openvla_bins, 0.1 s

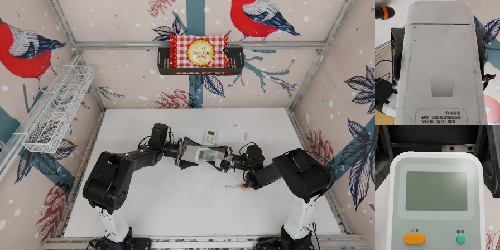R 96 129 872, -95 -22 22, 20 -97 -11, 56. L 42 124 837, 98 17 10, 18 -98 -11, 79. Camera 885, 0 -64 -77

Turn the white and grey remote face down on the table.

128 128 128 128 128 128 115 128 128 128 128 128 128 214
